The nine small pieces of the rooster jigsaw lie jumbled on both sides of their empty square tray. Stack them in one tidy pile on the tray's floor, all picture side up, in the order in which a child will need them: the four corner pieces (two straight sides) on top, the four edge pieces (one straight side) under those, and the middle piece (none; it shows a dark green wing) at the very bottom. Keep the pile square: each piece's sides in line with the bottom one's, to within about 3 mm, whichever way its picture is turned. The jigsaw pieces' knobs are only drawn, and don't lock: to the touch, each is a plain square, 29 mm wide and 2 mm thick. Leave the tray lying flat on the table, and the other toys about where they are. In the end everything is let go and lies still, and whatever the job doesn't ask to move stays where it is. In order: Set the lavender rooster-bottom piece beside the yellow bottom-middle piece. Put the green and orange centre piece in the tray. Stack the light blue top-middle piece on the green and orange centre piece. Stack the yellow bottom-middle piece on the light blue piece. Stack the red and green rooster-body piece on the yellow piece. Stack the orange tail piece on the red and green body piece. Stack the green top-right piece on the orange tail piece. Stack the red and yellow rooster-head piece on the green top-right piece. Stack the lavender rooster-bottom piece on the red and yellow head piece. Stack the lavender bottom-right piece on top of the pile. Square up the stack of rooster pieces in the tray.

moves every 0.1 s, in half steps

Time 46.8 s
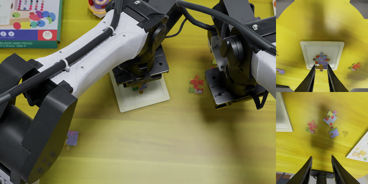C572 R541696309500600499596500529045 L498707322500600499596501528028

L502514496
L499520492
L495524490
L491526485494500504500
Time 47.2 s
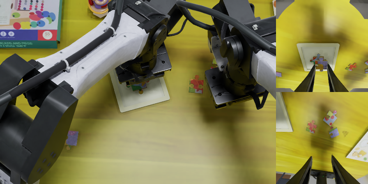C572 R541696309500600499596500529045 L500707324502600502596498528028

L489528481492500505500
L487528481492500505500
L487528481492500505500
L488528479492500505500
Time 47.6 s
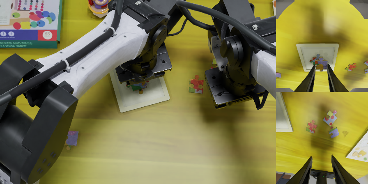C572 R541696309500600499596500529045 L500707324502600502596498528028

L488526479492500505500
L488526479492500505500
L491520485494500504500
L495516490
